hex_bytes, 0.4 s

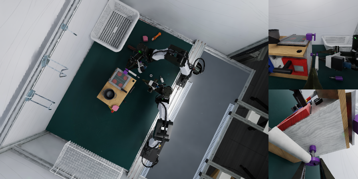R -47 1267 212, -72 13 -68, -41 -87 28, 27. L 69 1199 117, -88 0 47, 47 2 88, 0. Camera 1378, 0 100 4, 100 0 0

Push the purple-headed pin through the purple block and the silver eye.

80580884D7F17E17ECFFF800800800800800800FFF
